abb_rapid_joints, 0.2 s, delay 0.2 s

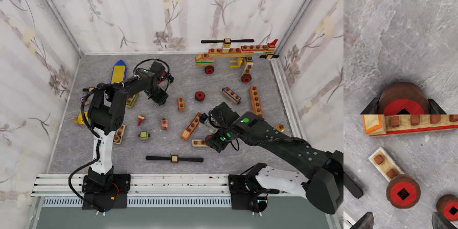R joints 42 66 44 -53 -3 -10, 168 -154 92, 16 20 -97, 77 -63 0, 69. L joints -27 126 91 -42 6 18, 417 94 16, 19 -18 -97, -70 -72 0, 51. Camera -127 9 879, 47 2 -88, 1 -100 -2
T_ROB_R: MoveAbsJ [42.1,66.2,43.9,-52.5,-2.9,-10.1], vmax, fine, tool0;
T_ROB_R: g_MoveTo 69.3;
T_ROB_L: MoveAbsJ [-27.1,125.7,91.5,-42.3,5.7,18.3], vmax, fine, tool0;
T_ROB_L: g_MoveTo 51.2;

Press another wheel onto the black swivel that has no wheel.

T_ROB_R: g_MoveTo 70.1;
T_ROB_L: MoveAbsJ [-26.3,122.0,93.7,-49.1,5.3,19.7], vmax, fine, tool0;
T_ROB_L: g_MoveTo 10.4;
